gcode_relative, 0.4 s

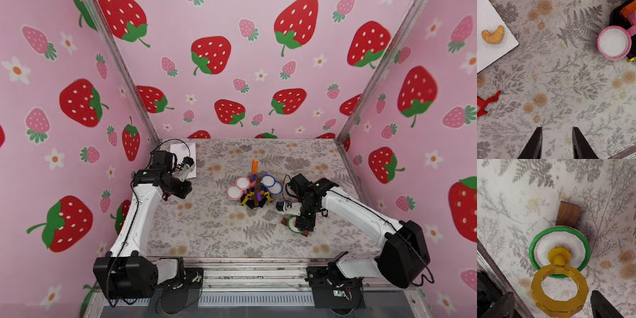R 185 -196 105, -2 -2 -100, 95 -31 -1, 71. L 286 275 205, 40 -22 -89, -45 -89 2, 30. Camera -118 62 886, 63 0 -78, -1 -100 -1

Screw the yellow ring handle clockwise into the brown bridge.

T1 G91 G1 X-0.4 Y0.0 Z-9.1 A0.3 B-0.3 C-1.1 S71.9
T2 G91 G1 X-0.3 Y-0.9 Z0.0 A-0.3 B0.1 C-0.1 S29.4
